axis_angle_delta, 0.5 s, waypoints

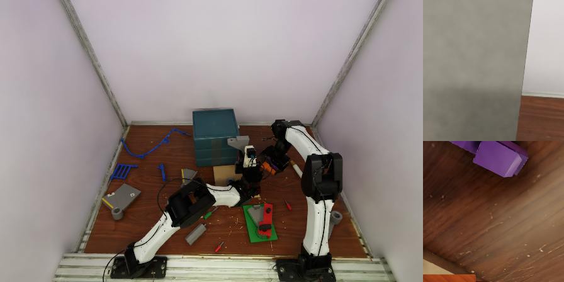R 405 -233 75, -9 16 -98, -71 -71 -5, 71. L 428 -101 159, 99 11 2, 11 -99 2, 23. Camera -110 35 874, 64 1 -77, 2 -100 0

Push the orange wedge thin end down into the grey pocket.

right position: -1.2 -2.7 1.8; rotation: 0.05 -0.02 1.00 27.2; gripper: 3.0
left position: 0.0 -0.1 -0.4; rotation: 0.49 0.48 -0.73 1.0; gripper: 0.0
